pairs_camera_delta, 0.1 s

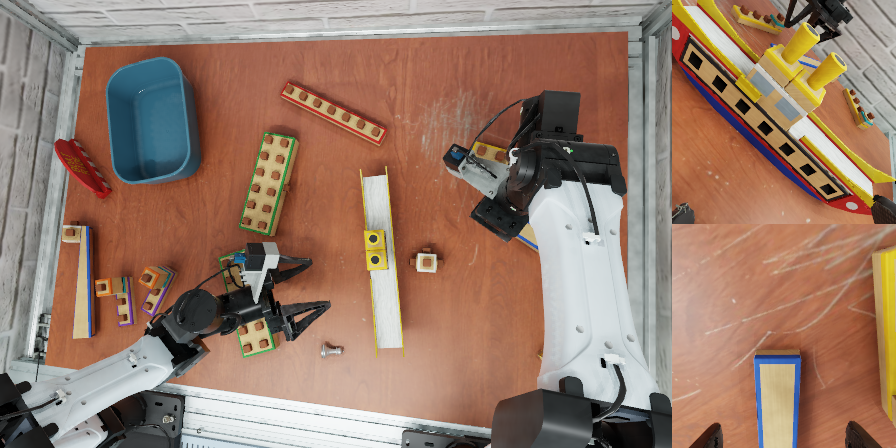R 268 -32 606, 17 8 98, 60 -80 -4, 67. L -38 100 621, 94 -29 18, 32 59 -74, 93. Camera 696, -17 -10 -98

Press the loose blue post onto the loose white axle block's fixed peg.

R: position x=+2 y=+4 z=+16 rotation rx=-0.7 ry=-0.4 rz=-0.1 grip=+1 | L: position x=+0 y=+0 z=+0 rotation rx=+0.0 ry=-0.1 rz=-0.1 grip=+1
